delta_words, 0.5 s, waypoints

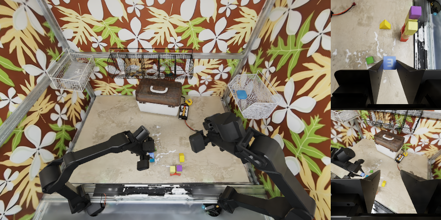R 151 493 293, -34 63 70, 90 1 43, 47. L -83 764 290, 48 88 4, 8 0 -100, 26. Camera 881, 0 78 63, 100 0 0

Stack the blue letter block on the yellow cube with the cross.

R right 0 tipaway 0 close 1 L right 59 up 44 near 33 cw 6 close 6
